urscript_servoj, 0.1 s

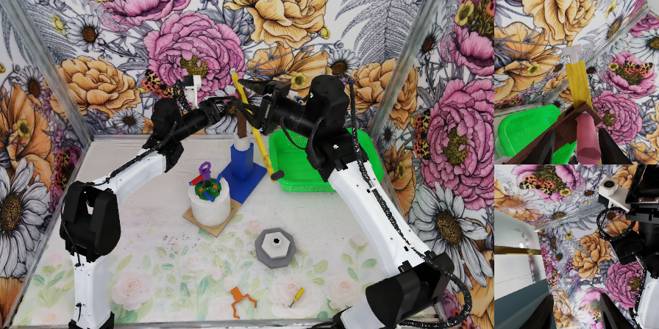R joints 21 87 97 -6 -36 112, 377 -50 493, 54 84 6, -25 23 -94, 46. L joints -22 120 100 29 34 -53, 530 -15 353, 54 -83 15, -62 -28 73, 43. Camera -145 -50 876, 65 -1 -76, -2 -100 0
servoj([0.3688, 1.5114, 1.6862, -0.1026, -0.6236, 1.9617]) # right
rq_move(128) # right
servoj([-0.3856, 2.0915, 1.7536, 0.5147, 0.5958, -0.9286]) # left
rq_move(136) # left

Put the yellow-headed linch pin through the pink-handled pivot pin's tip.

servoj([0.4741, 1.4676, 1.7381, -0.3280, -0.5098, 1.9879]) # right
rq_move(124) # right
rq_move(133) # left
